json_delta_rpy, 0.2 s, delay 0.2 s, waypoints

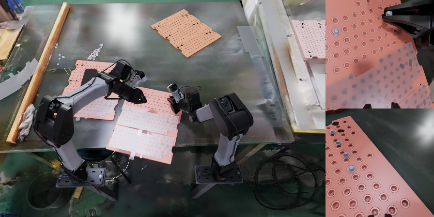R 382 -103 50, 64 60 -48, 68 -73 1, 11. L 322 32 132, 8 -61 -79, -55 -68 48, 20. Camera -194 -45 932, 51 -2 -86, -2 -100 1

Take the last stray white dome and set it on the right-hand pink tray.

{"right": {"position": {"x": 4.3, "y": -3.5, "z": -20.9}, "rotation": {"roll": 0.0, "pitch": 1.5, "yaw": -0.2}, "grip": 0.08}, "left": {"position": {"x": -1.5, "y": 1.4, "z": 32.9}, "rotation": {"roll": -3.3, "pitch": -2.9, "yaw": -1.2}}}
